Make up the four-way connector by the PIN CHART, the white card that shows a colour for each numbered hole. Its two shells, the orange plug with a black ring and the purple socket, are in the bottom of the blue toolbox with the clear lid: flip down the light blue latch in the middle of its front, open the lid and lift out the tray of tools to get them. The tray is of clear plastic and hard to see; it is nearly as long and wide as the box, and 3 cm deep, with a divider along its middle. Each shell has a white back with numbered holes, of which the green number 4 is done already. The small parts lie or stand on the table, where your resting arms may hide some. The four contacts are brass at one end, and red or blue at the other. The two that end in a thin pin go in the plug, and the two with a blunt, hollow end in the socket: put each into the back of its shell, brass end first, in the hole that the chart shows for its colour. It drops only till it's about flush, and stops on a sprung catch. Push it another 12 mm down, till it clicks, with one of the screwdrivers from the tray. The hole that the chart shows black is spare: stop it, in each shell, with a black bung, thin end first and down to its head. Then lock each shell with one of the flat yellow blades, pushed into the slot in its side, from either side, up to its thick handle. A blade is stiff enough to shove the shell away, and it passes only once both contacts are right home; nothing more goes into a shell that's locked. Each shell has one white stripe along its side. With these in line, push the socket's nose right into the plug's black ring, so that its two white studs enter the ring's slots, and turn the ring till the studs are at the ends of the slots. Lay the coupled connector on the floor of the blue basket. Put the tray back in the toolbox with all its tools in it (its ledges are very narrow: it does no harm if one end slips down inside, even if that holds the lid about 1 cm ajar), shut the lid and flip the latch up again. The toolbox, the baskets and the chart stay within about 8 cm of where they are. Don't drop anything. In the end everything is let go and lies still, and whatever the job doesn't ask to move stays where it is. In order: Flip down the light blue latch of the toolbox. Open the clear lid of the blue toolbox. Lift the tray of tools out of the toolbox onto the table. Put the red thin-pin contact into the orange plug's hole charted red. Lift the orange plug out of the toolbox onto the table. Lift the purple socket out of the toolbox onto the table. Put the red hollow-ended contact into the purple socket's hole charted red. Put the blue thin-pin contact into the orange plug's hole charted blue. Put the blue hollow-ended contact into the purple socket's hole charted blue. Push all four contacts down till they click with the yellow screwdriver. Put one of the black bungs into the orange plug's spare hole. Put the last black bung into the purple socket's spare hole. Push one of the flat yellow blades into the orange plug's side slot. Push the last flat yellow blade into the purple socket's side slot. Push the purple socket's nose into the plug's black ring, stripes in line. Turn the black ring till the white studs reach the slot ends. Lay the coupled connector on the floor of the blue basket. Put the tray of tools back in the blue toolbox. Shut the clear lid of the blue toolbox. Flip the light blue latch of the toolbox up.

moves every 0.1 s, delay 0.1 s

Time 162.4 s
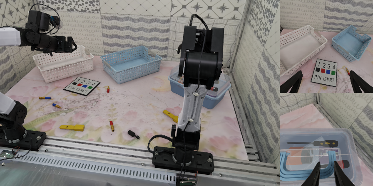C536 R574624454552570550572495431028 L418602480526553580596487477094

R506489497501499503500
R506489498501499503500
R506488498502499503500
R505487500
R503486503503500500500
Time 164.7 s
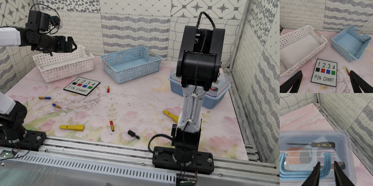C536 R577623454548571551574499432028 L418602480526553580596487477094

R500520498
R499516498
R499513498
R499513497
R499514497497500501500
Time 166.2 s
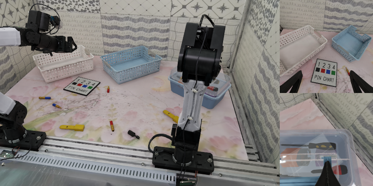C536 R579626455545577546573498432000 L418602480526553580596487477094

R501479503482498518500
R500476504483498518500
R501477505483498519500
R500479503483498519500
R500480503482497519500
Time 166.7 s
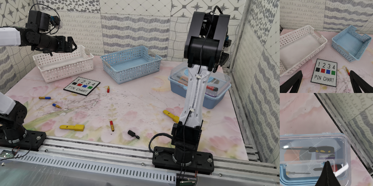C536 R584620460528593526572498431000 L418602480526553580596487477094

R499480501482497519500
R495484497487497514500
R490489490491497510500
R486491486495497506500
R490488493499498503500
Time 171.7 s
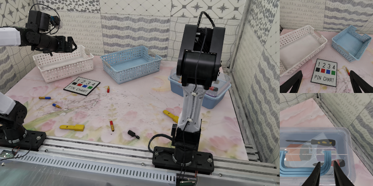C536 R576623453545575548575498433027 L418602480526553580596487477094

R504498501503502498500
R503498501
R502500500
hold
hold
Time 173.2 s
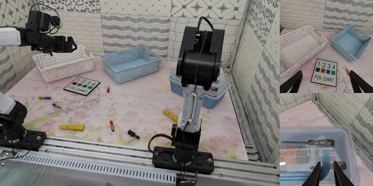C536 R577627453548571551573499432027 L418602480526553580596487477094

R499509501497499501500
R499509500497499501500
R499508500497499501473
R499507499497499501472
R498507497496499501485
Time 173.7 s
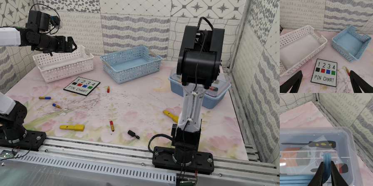C536 R577627454548571551573500432016 L418602480526553580596487477094

R498506497497499501485
R498506497497499501485
R500500499491499506490
R502493501486499511490
R504488503482499515490
R505484502482499517490
R506479502483500516490
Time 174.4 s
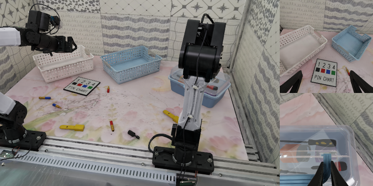C536 R578626456537584539574498433016 L418602480526553580596487477094

R508475503484500515490
R510472505485500514490
R512470506486500514490
R512471506486500514490
R512473505486500514490
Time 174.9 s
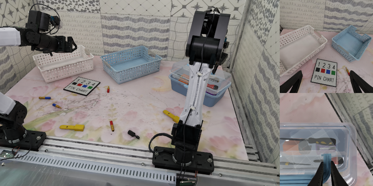C536 R581621460519596519575498433016 L418602480526553580596487477094

R507479500490501510490
R502484494495501505490
R498487490
R499487491
R499487491
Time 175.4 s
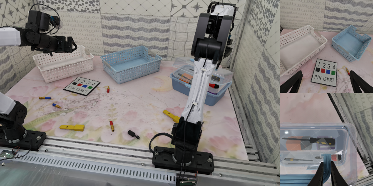C536 R584619464510599509575498434016 L418602480526553580596487477094

R499487491
R499487492
R500487494
R500488497
R501488500503499498490
R502489503503499498490
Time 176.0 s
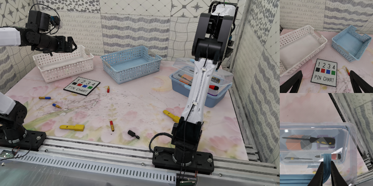C536 R583618461507600506574499432016 L418602480526553580596487477094

R502490503503499498490
R502492504503499498490
R501496503502499498490
R501498503
R501500503
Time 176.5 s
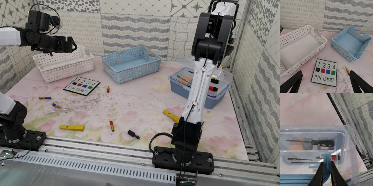C536 R583615461509599507574499433016 L418602480526553580596487477094

R501501502
R501501502
R501501502501499500514
R501501501501499500513
R500501501501500500512
R500506502
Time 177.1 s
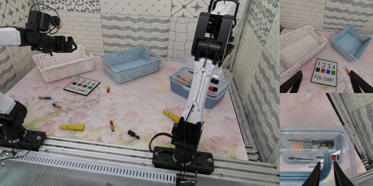C536 R584613461510599510575499434027 L418602480526553580596487477094

R500512502497501502500
R500514501497501502500
R497506501498501500500
R495498502500501498500
R489493505505502492500
R483487509509502487500
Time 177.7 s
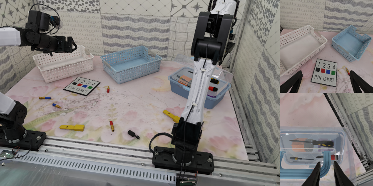C536 R583612461513598511575498434028 L418602480526553580596487477094

R476482510514502483500
R477474513519502479500
R479475511522503478500
R481477510523504477500
R484480506523505479472
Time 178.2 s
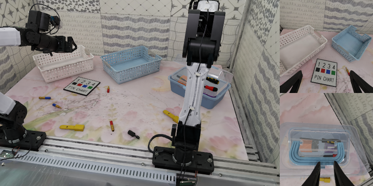C536 R570608462533590527576492436028 L418602480526553580596487477094

R485481503523505480472
R488485498523505482490
R489488494523504483500
R491497489524503484500
R493504487525503485500
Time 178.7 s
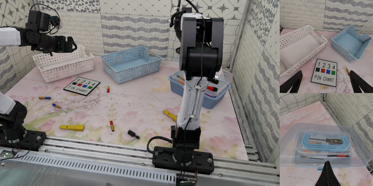C536 R562609458550574545575489435000 L418602480526553580596487477094

R495511486525503486500
R497513488525502487500
R499509493524502489500
R502510494523502490500
R503511494523502490500
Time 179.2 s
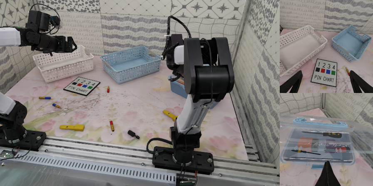C536 R559621448559557558574491434000 L418602480526553580596487477094

R503509495520501492500
R508504503518501493500
R513496513518501495500
R517493520515501496500
R519494522510501498500
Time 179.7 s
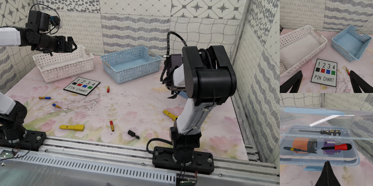C536 R561629446562544564574494433000 L418602480526553580596487477094

R515490523508499499500
R510487522507498500500
R508484521507497500500
R507485520506497500500
R505485517505497500500
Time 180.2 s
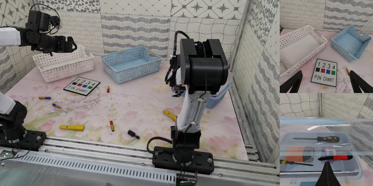C536 R568628451564540565572495431000 L418602480526553580596487477094

R504483515504498500500
R503481513504498500500
R504482511503498500500
R504483509
R504481509
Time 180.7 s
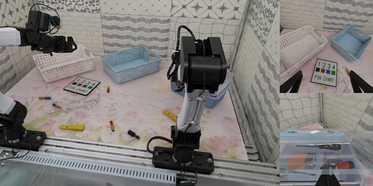C536 R569624455564540566573496432000 L418602480526553580596487477094

R506473512
R509466514504499500500
R512461518505499500500
R513459519505499500500
R515461521504499500500
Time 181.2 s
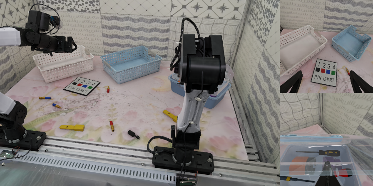C536 R573616459564540565573496431000 L418602480526553580596487477094

R516465522503498500500
R517471524
R518477525
R519480527
R521480529
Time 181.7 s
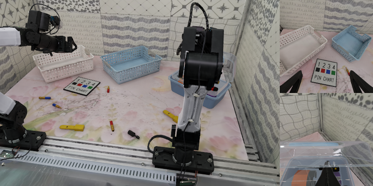C536 R580607466564540566572497431000 L418602480526553580596487477094

R514485522502498500500
R513487520503498500500
R512489519503498500500
R510490517503498500500
R511490517503498499500
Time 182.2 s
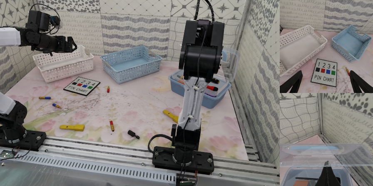C536 R586604473564541565572497431000 L418602480526553580596487477094

R510491516503498499500
R511490517503498499500
R508491514504498500500
R507491513504498500500
R507491513504499499500
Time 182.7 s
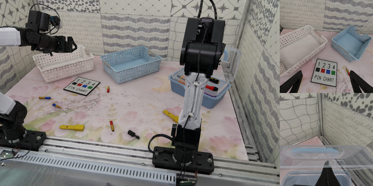C536 R589604476563541566573497432000 L418602480526553580596487477094

R508491514504499499500
R509491514504499499500
R509491514504499499500
R508490512504499499500
R506490510504499499500
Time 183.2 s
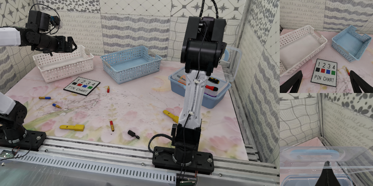C536 R591604479563542565573496432000 L418602480526553580596487477094

R504490508504498499500
R503490507504499499500
R503490507504499499500
R503490507504499499500
R503491506504499499500
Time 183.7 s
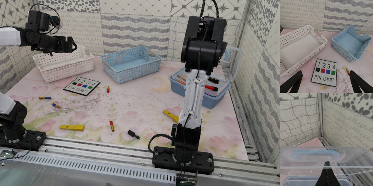C536 R591604480563542566573496432000 L418602480526553580596487477094

R502492505504499499500
R501494504503499499500
R501495503
R501496502
R500497501
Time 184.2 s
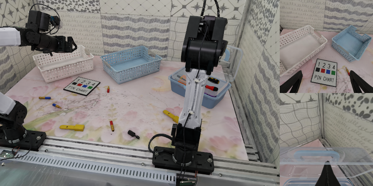C536 R592602481562540567574498433000 L418602480526553580596487477094

hold
hold
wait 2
R493497493
R485495487
R482496487494495500500
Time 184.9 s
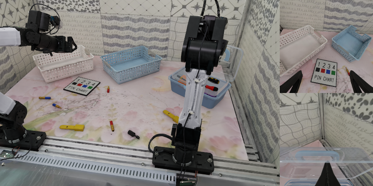C536 R592601481562539568574498433000 L418602480526553580596487477094

R480498486488492499500
R479507490481487499500
R477516494476484500500
R474520496474481500500
R472525497472480500500
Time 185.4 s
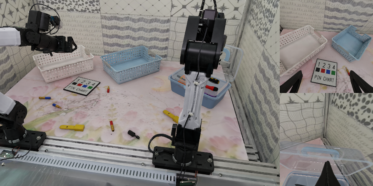C536 R588597480557543570580489441000 L418602480526553580596487477094

R473530497471479501500
R475535497470478501500
R477539494469477502500
R479540492469477502500
R480538490470477502500
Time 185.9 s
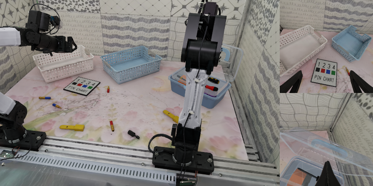C536 R581600483541561568591474469000 L418602480526553580596487477094

R482537488470478502500
R483537485471478503500
R483537483471477503500
R482537479471477504523
R482536477471477504523
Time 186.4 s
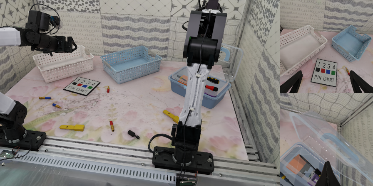C536 R579606485526576559594467500007 L418602480526553580596487477094

R481535475471476505516
R481535472472476505500
R481536469472476506500
R480535466472476507500
R480534465472476507500
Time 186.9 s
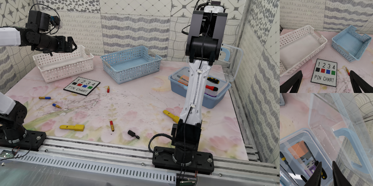C536 R576612482513588545590470532022 L418602480526553580596487477094

R480533464472475507500
R480532463473477508500
R481529463474479508500
R483526464477482508500
R484520468481487508500
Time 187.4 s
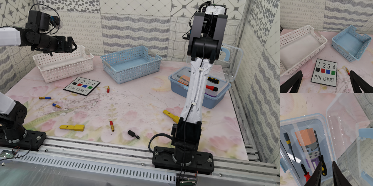C536 R574618478504595529579479557022 L418602480526553580596487477094

R485518469483489508500
R485516471483490508500
R485517471482490508500
R485518471482490508500
R485518470482491508500
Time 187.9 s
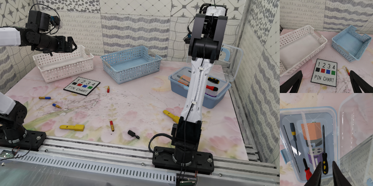C536 R574621475499598520571487569022 L418602480526553580596487477094

R485515472484493508500
R486512474487496507500
R487510476488498507500
R487510477489499507500
R487510477489499507500
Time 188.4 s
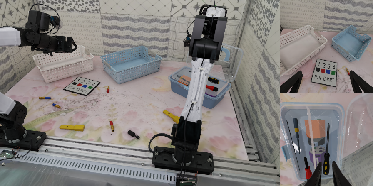C536 R573622474498599516567489573022 L418602480526553580596487477094

R488510477489499506500
R489510479489499506500
R490509481491500505500
R493507486493500504500
R495505491495500502500
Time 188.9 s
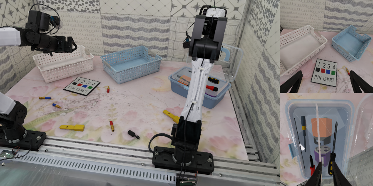C536 R571624470494599509567497574022 L418602480526553580596487477094

R498501496
hold
hold
hold
hold
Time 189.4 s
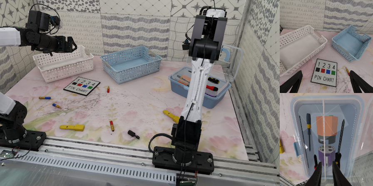C536 R570625468492600506567501574022 L418602480526553580596487477094

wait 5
R501499501
R501499501
hold
hold
hold
R499507499
R497513497
R496516495500501500500
R497510497
R498503501504501499500
R498499502505501498500
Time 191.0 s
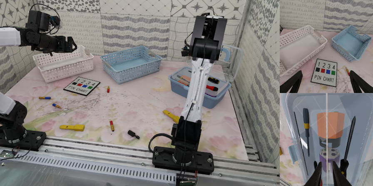C536 R569633466491600503567504574022 L418602480526553580596487477094

R498495502504501498500
R498493502504501498500
R498492502504500498500
R498495500504500499500
R498496499503500499500
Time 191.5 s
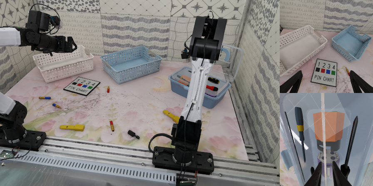C536 R570637467491600504568503573022 L418602480526553580596487477094

R498493499503500499500
R498489500504500499500
R498489500503500499500
R498489500503500499500
R498489499503500499500
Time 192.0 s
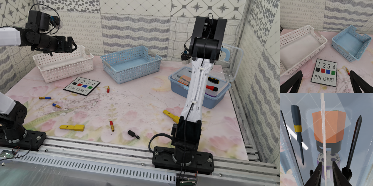C536 R570638467491600504568503573022 L418602480526553580596487477094

R498489499503500499500
R498489499
R498491500502500499478
R498496500501500500478
R498500500500500500492
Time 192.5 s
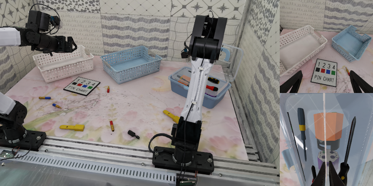C536 R569635467493600507568500574005 L418602480526553580596487477094

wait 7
R499495500
R499490499
R498485498
R497480497
R496476497
R495473497500501500499
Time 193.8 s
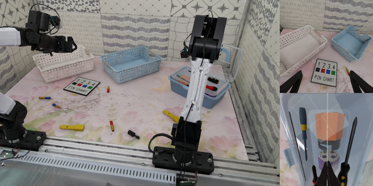C536 R568634466493600506568501573002 L418602480526553580596487477094

R493473498501502500499
R492473498501504499499
R487471499501506499499
R483469500500508498499
R474469501500512498499
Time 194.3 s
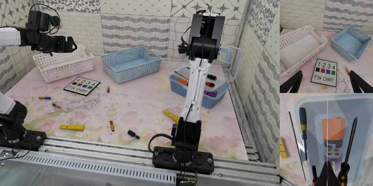C536 R563627466492600505572503569002 L418602480526553580596487477094

R467471501499515497499
R469475499499516497499
R469479499499517497499
R469482499499519497499
R466484500499520496499
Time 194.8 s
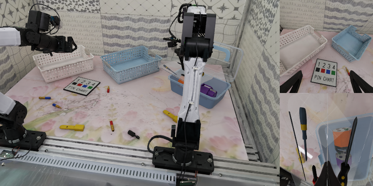C536 R549622467494600503581503558002 L418602480526553580596487477094

R476485501500515496499
R475486500501515496499
R474488498501517496499
R468488497501519496499
R475489498501514497499
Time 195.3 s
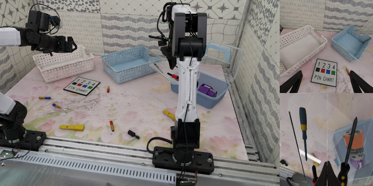C536 R533621466498600501591502541002 L418602480526553580596487477094

R475491495502515497499
R475493494502517497499
R469494493502519497499
R475495495502514497499
R476501494503516498499
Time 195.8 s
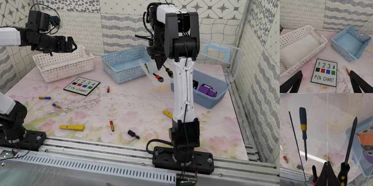C536 R519620463500600500596500527002 L418602480526553580596487477094

R477507491504518498499
R477508491505519497499
R480516497507520498499
R486525505508522499499
R497525509508520499499
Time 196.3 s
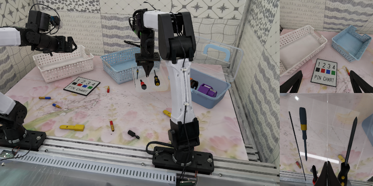C536 R508627456501600499600499508002 L418602480526553580596487477094

R503527516509518498499
R506528522510517499499
R506528523510514499499
R506528523509513499499
R506528521508509499499
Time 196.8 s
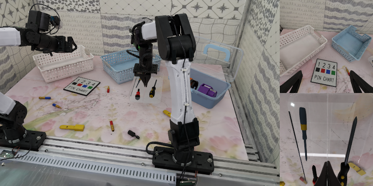C536 R507640457502600504599499485002 L418602480526553580596487477094

R506528518506505498499
R507528516504503498499
R507521514502502497499
R507519512502501497499
R508518510502501497499
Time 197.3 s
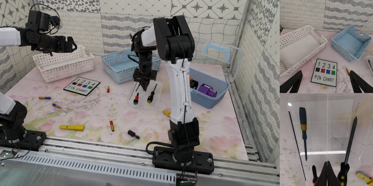C536 R506647460501600508598501481002 L418602480526553580596487477094

R509519508501500497499
R509518507500500497499
R509518508500500497499
R509518508500500497499
R509518507500500497499
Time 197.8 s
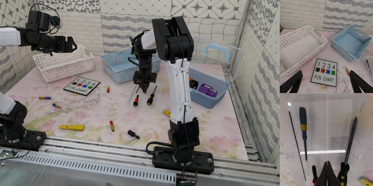C536 R506651460501600509598501481002 L418602480526553580596487477094

R509516507500500497499
R509513506500500497499
R509510506500500497499
R509509506500500497499
R509509506500500497499
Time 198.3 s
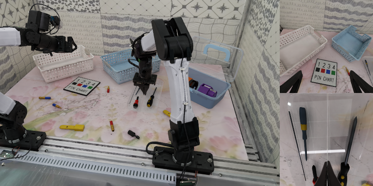C536 R506653460501600509598501481002 L418602480526553580596487477094

R509509505500500497499
R508508504500500497499
R505505503
R505505503
R505505503
R504505503500499498515 L511510501499498501500
R504505503500499498515 L522520501497496502500
